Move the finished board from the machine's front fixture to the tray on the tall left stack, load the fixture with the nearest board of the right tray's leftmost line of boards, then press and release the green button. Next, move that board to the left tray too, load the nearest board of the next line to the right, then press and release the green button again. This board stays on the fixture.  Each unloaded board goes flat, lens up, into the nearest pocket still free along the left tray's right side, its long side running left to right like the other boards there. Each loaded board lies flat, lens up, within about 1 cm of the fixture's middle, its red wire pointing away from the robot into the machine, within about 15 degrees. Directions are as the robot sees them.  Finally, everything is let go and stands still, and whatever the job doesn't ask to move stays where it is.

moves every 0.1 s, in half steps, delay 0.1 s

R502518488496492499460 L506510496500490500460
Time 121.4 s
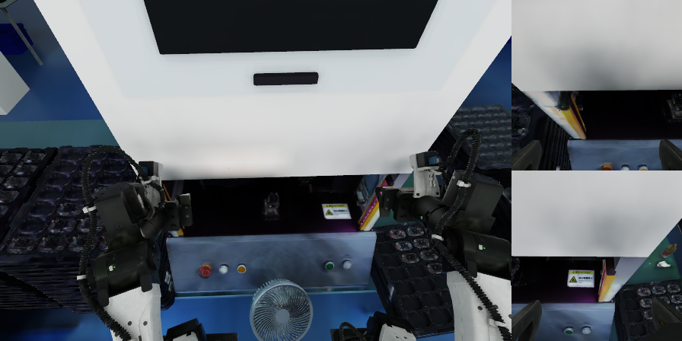C550 R583627344497553585600499504094 L448626338499553585600500502094

R505538477494482498460 L513522494502482501460
R529576474488474498473 L537548491501478498473
R545600477487468500493 L550550487506474500493
R562608490495460496500 L565548487513472498500
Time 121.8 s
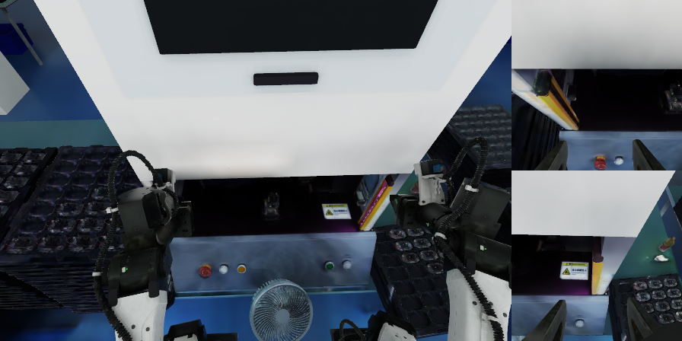C550 R592636340497558581600497505049 L457636336499559581600499502049

R568606503502452494500 L568548492518466495500
R572612517506448494500 L574562505517460493500
R574604526514446490500 L578574519516456490500
R575596535519446487500 L578578533518448489500
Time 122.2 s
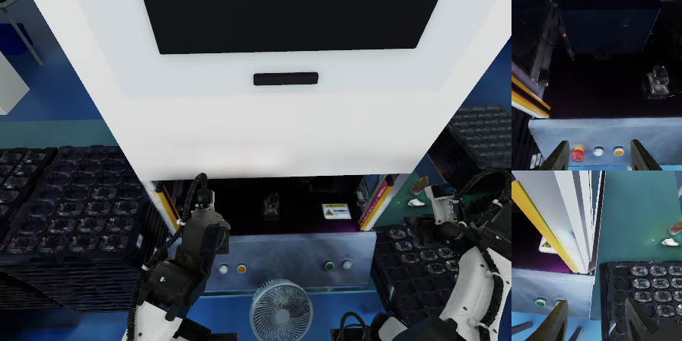C550 R607660340483566574598503520049 L476650333497560580600500503049

R582586539522448484500 L580588547516442488500
R583592541523452486500 L582572564520438490500
R587590543525456487500 L588552579525438487500
R578598538525460495500 L587526595526440491500
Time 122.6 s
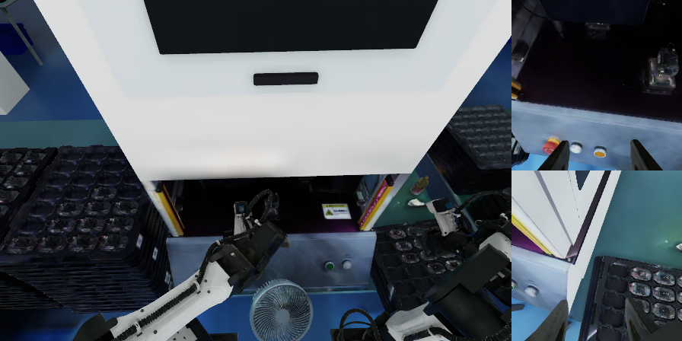C550 R621681344469565569592503539049 L491673339476564573597509523049

R571606529522464503500 L591500609530446493500
R569612522518472504500 L582490617526452498500
R565614514513478506500 L566492614519458506500
R564614504506482506500 L548500591512466508500
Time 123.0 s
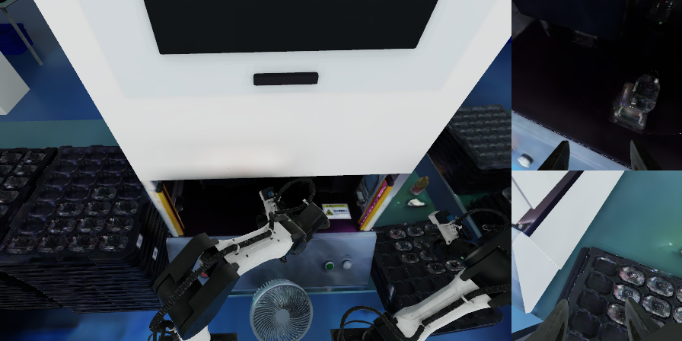C550 R635703347459563566585500552049 L510676359464559572589500545049

R568616499499486504500 L534510572505474510500
R551602491496488507500 L508522547499478510500
R533590488491490508500 L497530535494480511500
R512568489490492512500 L486524525494482511500
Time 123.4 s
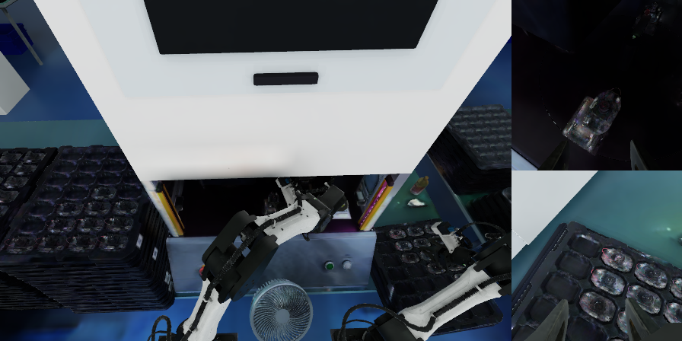C550 R649722349459565564582496557049 L519679370458558570585497553049

R499556489491492514500 L481518519494484511500
R487542494493492515500 L477510514496486511500
R480534496493492517500 L474506510499488510500
R472524495495494517500 L474502509498490512500
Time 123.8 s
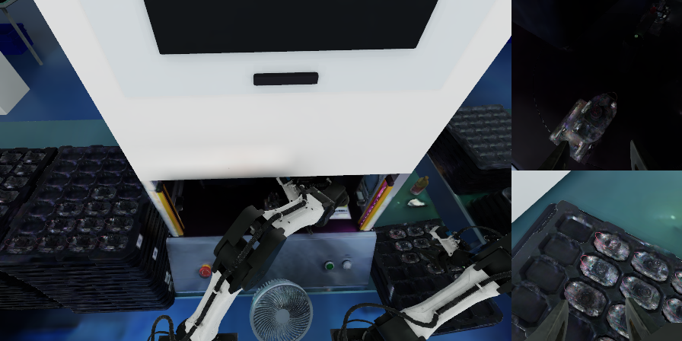C550 R653730350458567562580494560049 L520681373455559567582496558049

R469518498495494517500 L475500507498492512500
R468512496495496517500 L477500505498494512500
R470510497496496518500 L476502503498494514500
R468510496496496518500 L477502501498494514500
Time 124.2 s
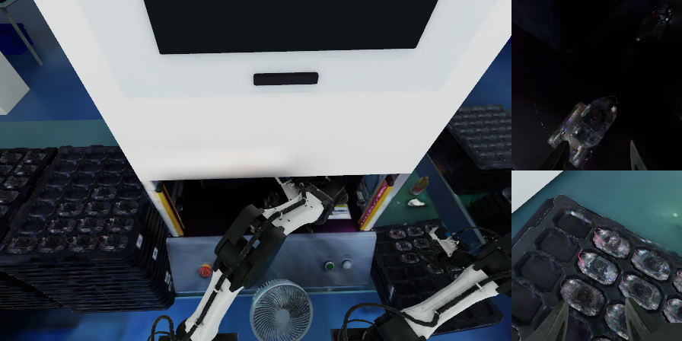C550 R653731350458567561579494561049 L519681374455559567581496559049

R468508494496498520500 L479502502498494514500
R466508493494498519500 L479502502498494514500
R468506494494498519500 L479502502498496514500
R468506494494498519500 L479500500498496512500
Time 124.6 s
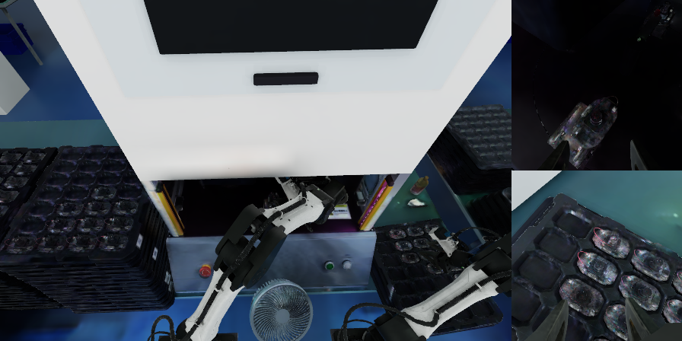C550 R653732350457567561578494562049 L519682374453559566580498560049

R468504494495498517500 L484498499499498510500
R473500493497500516500 L492498499500498506500
R482496496498500512500
R490494499499500508500
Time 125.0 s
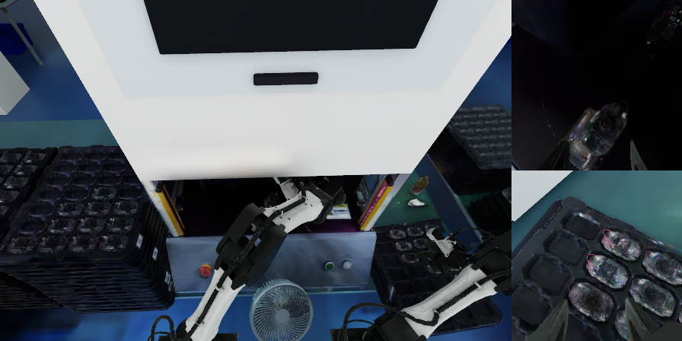C550 R650733349453566558578500563049 L516682374449557565580502561049

R494496500
R499496502
R501496503
R503498503
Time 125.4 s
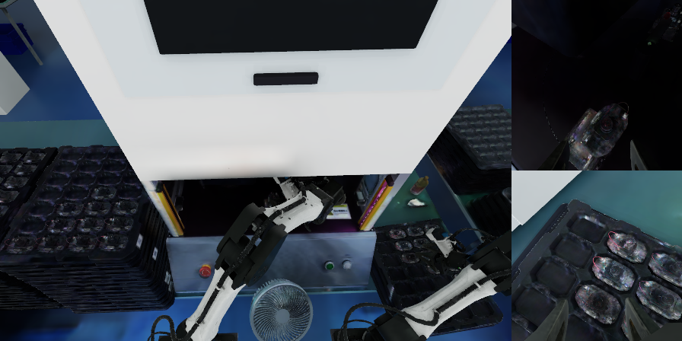C550 R649732349451565558578502563049 L516682374449557565579502561049

hold
hold
hold
hold
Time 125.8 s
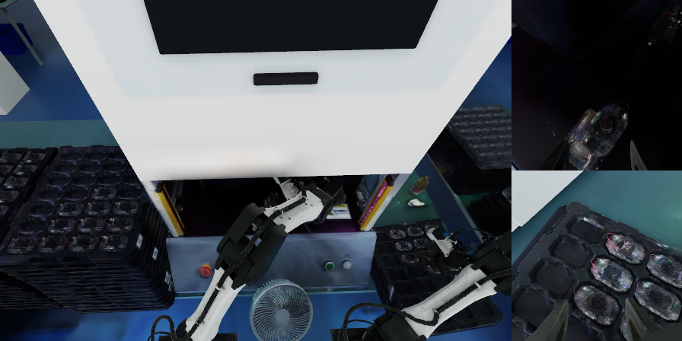C550 R649732349451565559578502563049 L516682374449557565579502561049

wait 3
R503506490503494503500 L491500495499492504500
R506512481506488506500 L482502492495484509500
R500540487506486506500 L480506498495474509500
R487560494506486508500 L477512501494468511500
R484562503504492506500 L475518507495468509500
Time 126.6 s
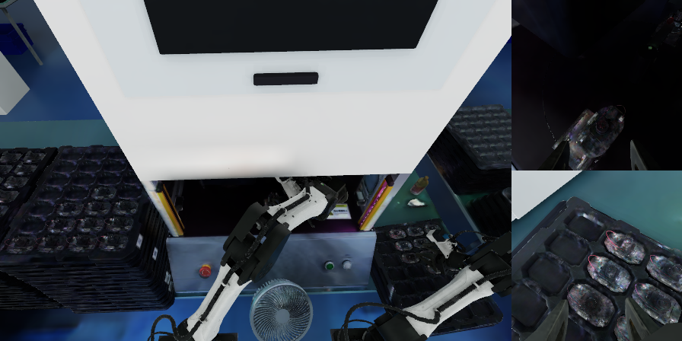C550 R650738350447562558574500568049 L518682377444557560573500568049

R489556513506496502500 L470522507493470508500
R493536510503500499500 L467526504493476508500
R500524513501500496500 L467530504492480506500
R501520509 L470536501492486506500
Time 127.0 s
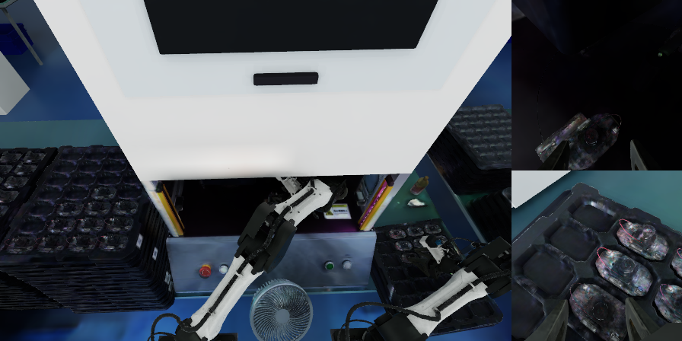C550 R648746350444560557573502569049 L517685380437556553564499577049

R500522506 L476540503494492504500
R501520503499500496500 L479534500492496504500
R501518503 L484526499495498503500
R501512503 L486524498
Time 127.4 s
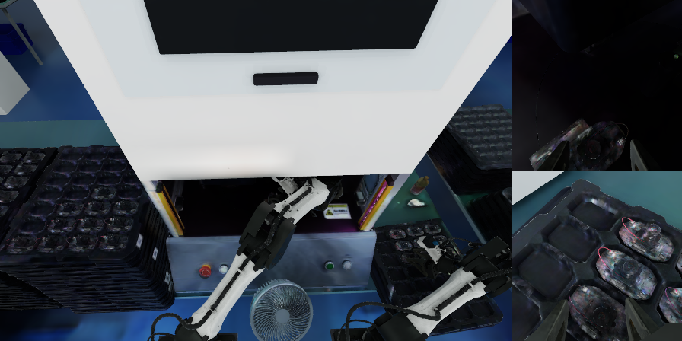C550 R647748350444560557572502569049 L514688382435556551561500579049

R503510503 L488522498
R503510503 L490516499
R502510501 L490514499
R502510501 L490514499
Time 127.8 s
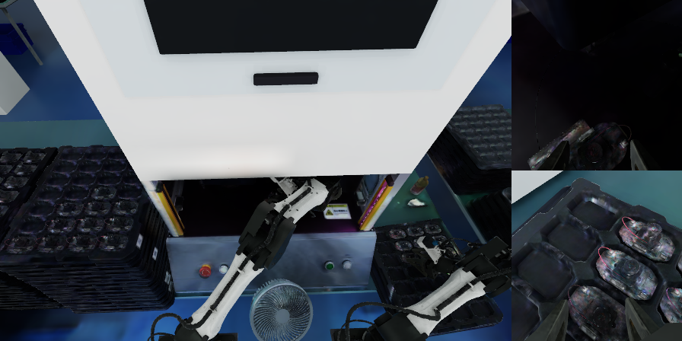C550 R647748350444560557572502569049 L514689382435556551561500579049

R502508501 L490514499
R500508500 L492508498
R498506499 L498502499
R497506497 L501500498
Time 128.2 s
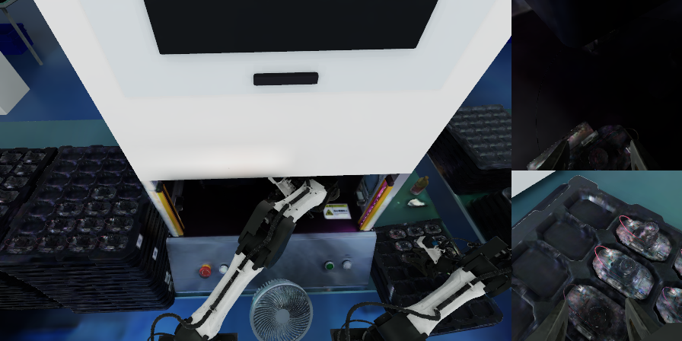C550 R648749351445561557572499569049 L513691381433556549560501580049

R497504497
R497502497
L502496501
L503496499
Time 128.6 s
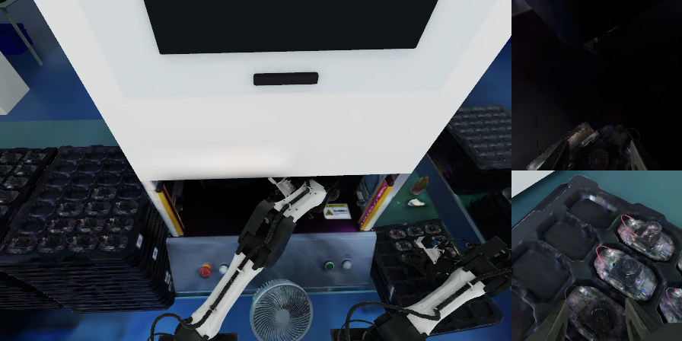C550 R647749350445561557573501569049 L513691382434556550561502579049

L503496499
L502496501
L502496501
L502496501
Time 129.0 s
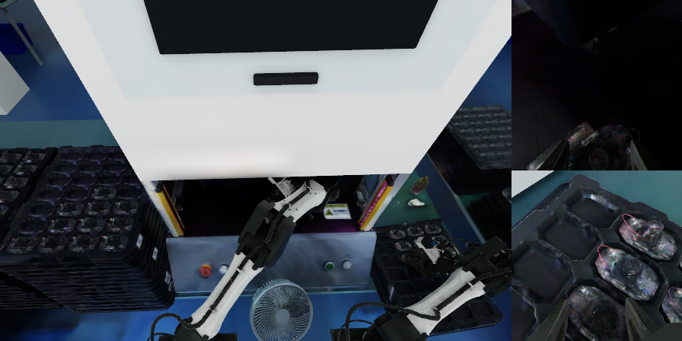C550 R647749350445561557572501569049 L513691382434556550561502579049

R502498501498500499460 L502496501501498498460
R502498501498500499460 L502496501501498498460
R502498501500500500479 L502496501501498498481
hold
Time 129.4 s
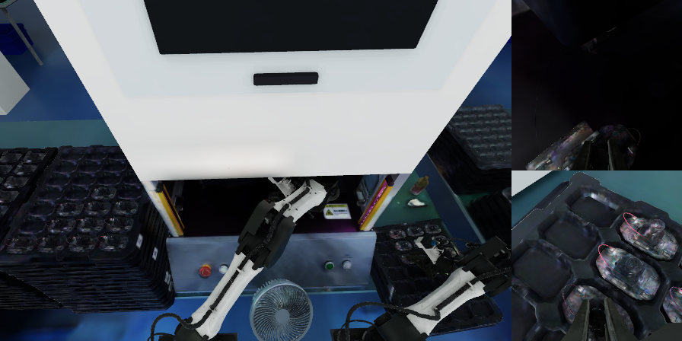C550 R647749350445562556572501569013 L513691382434556550561501579013

R502498501 L497500497500500500495
L496502494497500501495
R502496501500500500504 L496502494497500501504
L496502494
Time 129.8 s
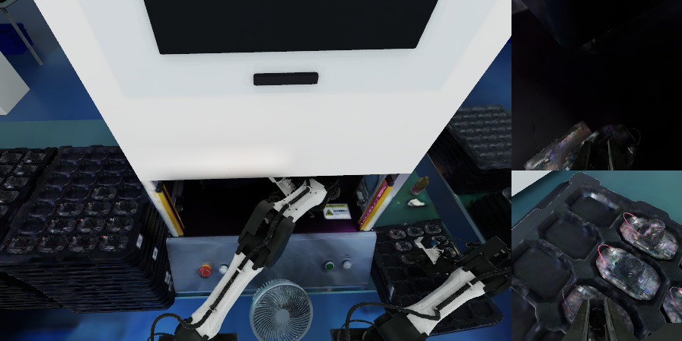C550 R647749350445562556572501569013 L513691382435557550561500579013

R516474509504500495500 L502470494507502504490
R532450517506500489500 L509436492515504507490
R529434515506502489500 L512434483521508507504
R525418514505502491500 L508436475525510506500
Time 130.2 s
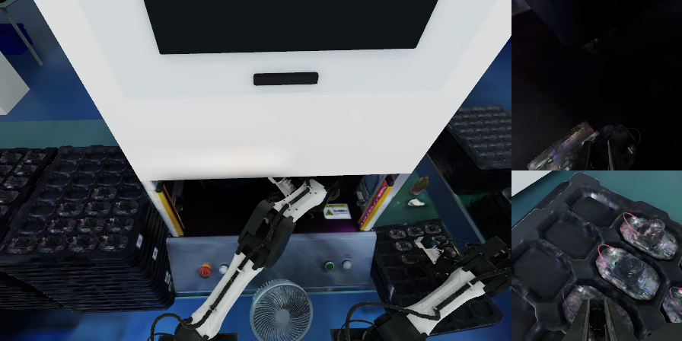C550 R648749350446562556572501569013 L512690381433555550561502579013

R524404516507506490500 L506442462523516505500
R522404516509510490500 L508450463523520499500
R503394509509516492500 L496460453517520493500
R492384506511522493500 L489464444513520487500
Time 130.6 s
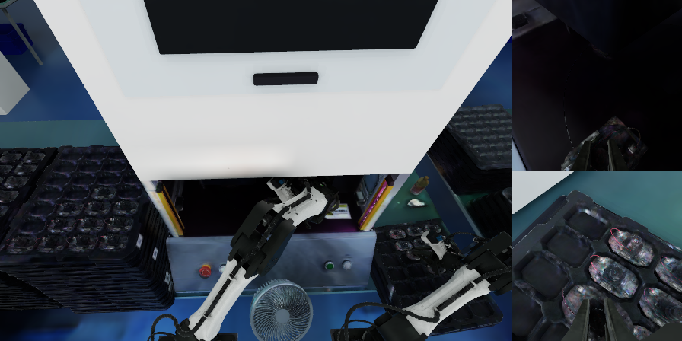C550 R648738351449563558574499567013 L508686370434552554566505575013

R469360498510530495500 L467458424506522481500
R459342497513536492500 L452456409497526476500
R444338492513540492500 L428448403493526475500
R438342491511544491500 L417442411491528476500
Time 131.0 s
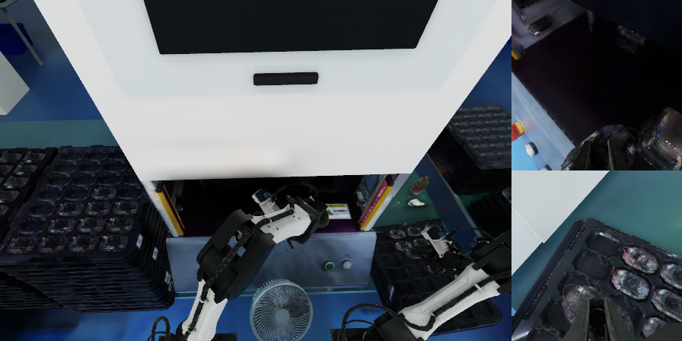C550 R636718345457565563584502555013 L495680352442558557573506568013

R433356487511550493500 L412438421493532483500
R428366481508554494500 L406436428492538491500
R427380479506558496500 L403428444497540497500
R429392479503562497500 L403420454499544502500
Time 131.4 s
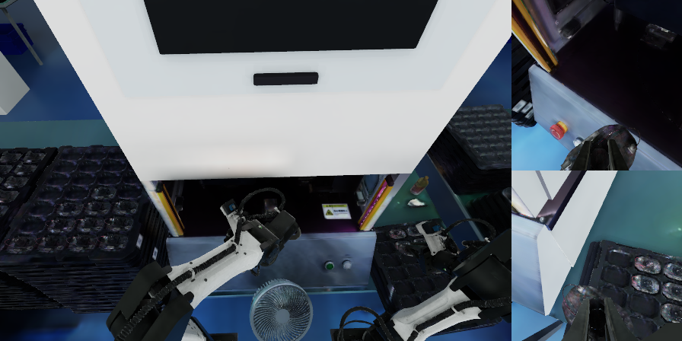C550 R618697338473566571594502534013 L475669336454564561582504557013

R426414476500562500500 L407404468501544504500
R421434472496562505500 L411392476499544504500
R417448478501558504500 L414390487498538506500
R412458480503554505500 L418386495499536504500
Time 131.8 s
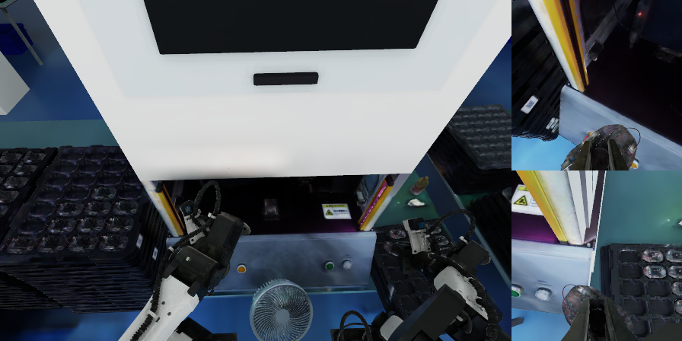C550 R600685334491566575599500512013 L455654329461564566587501550013

R415468490505548504500 L420392512499534502500
R427472500505546504500 L421404525499534502500
R440464523509546505500 L418406545507542504500
R451450543513550504500 L412404564515550507500
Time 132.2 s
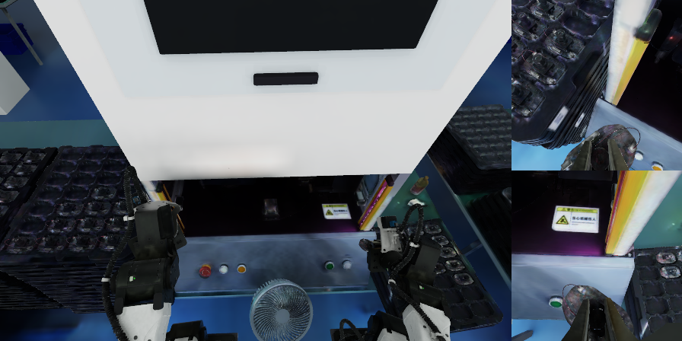C550 R578680334494565576600500507013 L434640326460567562585502552013

R447440554517556505500 L415418582515572505500
R438420568523562505500 L421426595517592505500
R417418574527568507500 L438438615517606507500
R405426574527572507500 L455452622518610508500
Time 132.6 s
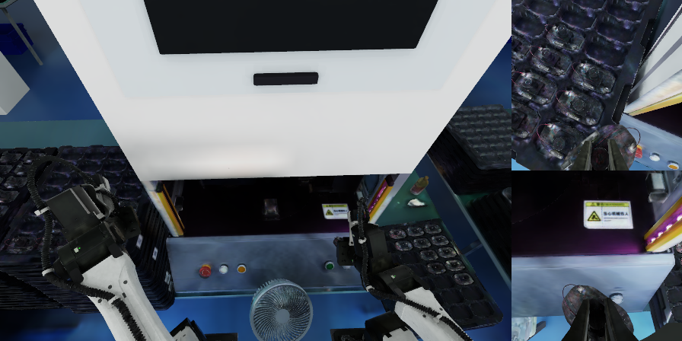C550 R559679338503571570600498497013 L413636334479572566595498532013

R392442568527574507500 L475462624518602508500
R389456557527576507500 L484462621522590509500
R387464550530574505500 L490468604522568509500
R387474544529572501500 L495478589521552507500
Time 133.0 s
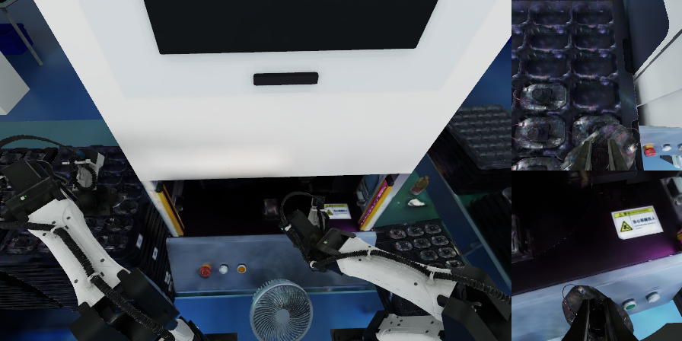C550 R534678346522570568596496472013 L405636351508572569600496492013

R399484545526566498500 L500484567518538504500
R412490545523560495500 L504484560518530502500
R450492551521552494500 L505486550516524501500
R477494558518544491500 L506488542516522501500
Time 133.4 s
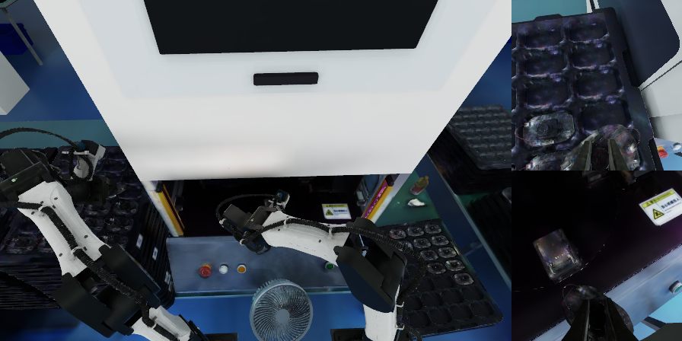C550 R511681354539568563585500447013 L403638357515572568598496482013

R504496554514536490500 L505484537516518501500
R511496552512528489500 L505484535516516501500
R523498545510522488500 L507480532516514501500
R525498540508516488500 L507478532516514501500
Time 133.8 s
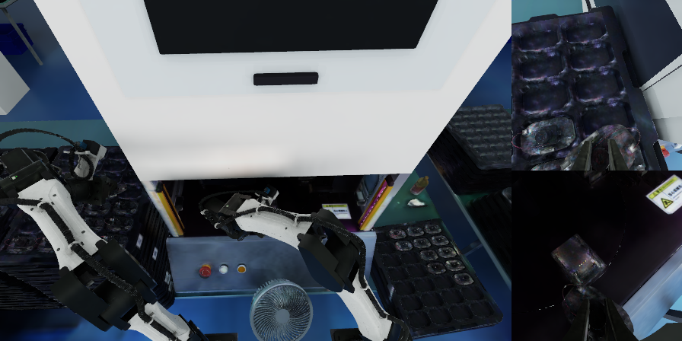C550 R508684361547567557576502435013 L403639358517572568598496479013

R524498531508510488500 L507478530516514501500
R519496525509508486500 L507478530516512501500
R519496521507506485500 L507480530516512501500
R517494520509504486500 L505480529516512501500
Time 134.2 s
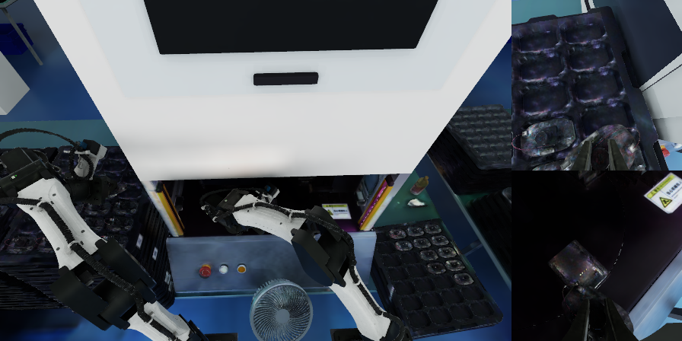C550 R508686363550567555574500432013 L403638358518571568597496478013

R520490517508502488500 L506482527516510501490
R520486517508502488500 L503484522512508502490
R520486517508502488500 L499486516510504503504
R520486517508502488500 L494490511507502504500
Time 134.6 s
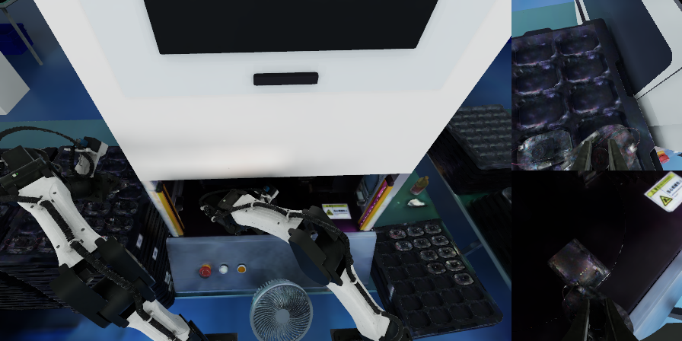C550 R508687363551567554573499432013 L404637361522568570596496474013

R517486518510502488500 L494496506
R515488518509502490500 L495498503501500503490
R511490512506502494500
R504492506 L498502499500500500504
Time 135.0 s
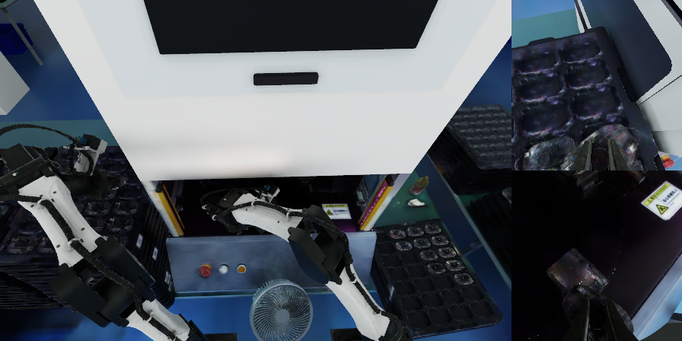C550 R510686365554563556573498431013 L404636362522566572596498473014

R501496503
hold
L499502497498498499490
hold
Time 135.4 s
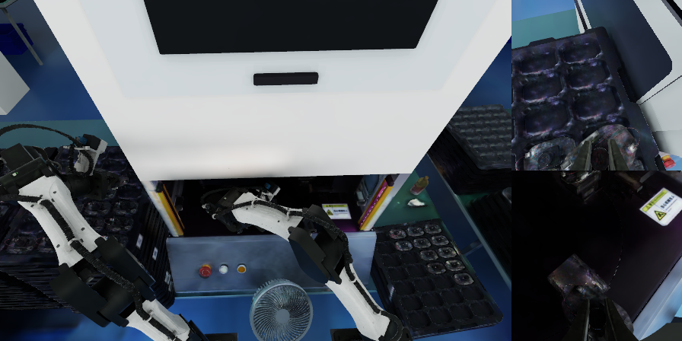C550 R511685365555562557573499431013 L403636362521566572596498473014

L499502497498498499504
R502506507498506499500 L506514506501518503500
R505508516496512499500 L514526515505536504490
R507518525496516501500 L522538516505546504490
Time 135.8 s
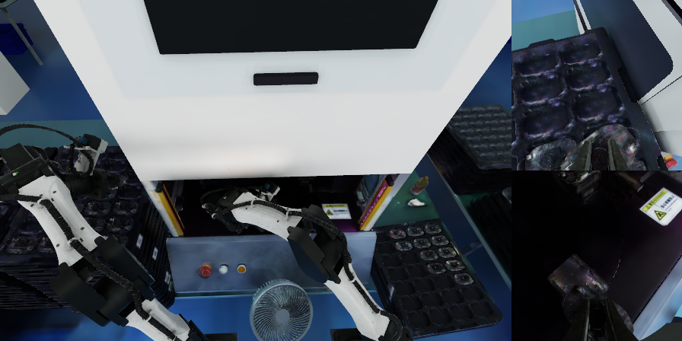C550 R510685367556561556571499430013 L402637364524565572595502467014

R512526527494518500500 L534546505502548501504
R514526523494516500500 L542538494501542498500
R510526520493514502500 L540526492499534497490
R508520513493510502500 L535520490497526495490
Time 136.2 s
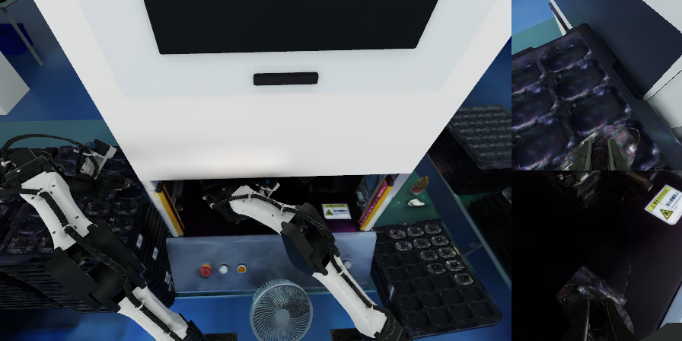C550 R511689373561561551565499424013 L404644366535565568586506449014

R506516508495506503500 L530520491496518492504
R505514504496504501500 L525522489493512489500
R503512503 L523524488489508488490
R501512503 L523524488488504486490
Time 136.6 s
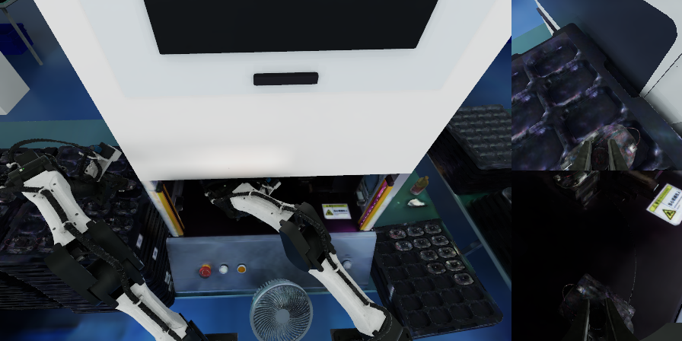C550 R512690375562561550563499423013 L404646366539565566582507444014

R503514503497502501500 L523520488488502486504
R504514501 L523514486487502487500
R502514501 L524514485487500487500
R502514501 L522514484487500487490
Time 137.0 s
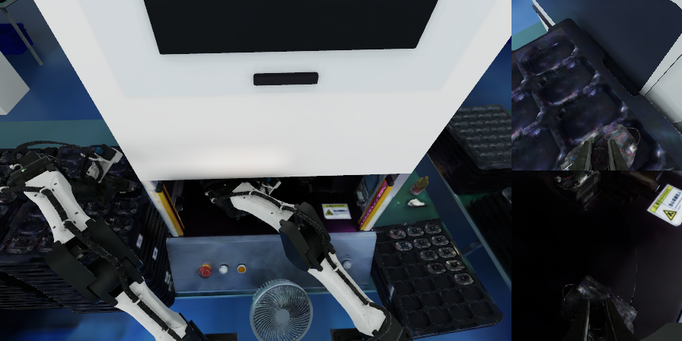C550 R512690376562561550563499422013 L405648366540565565582506443014

R500512500 L522514484487500487490
R500508500 L520514483487500487504
R498506499 L520514483487500487500
R498506499 L522514484487500487500
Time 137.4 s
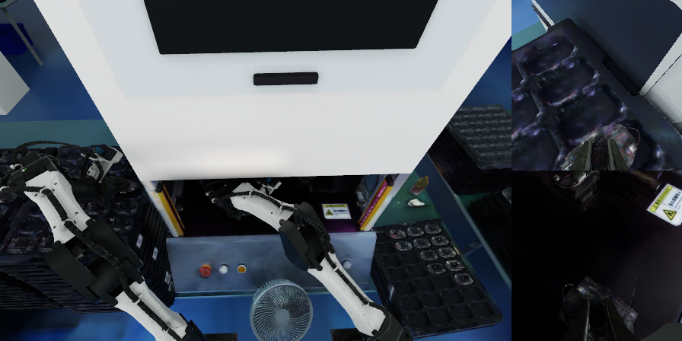C550 R513691376563561549563498422013 L405648366541565564582505443014

R498506499 L519512485489500488490
R498506499 L514512490490500491490
R498506499 L509510492494500494504
R498506499 L506510496
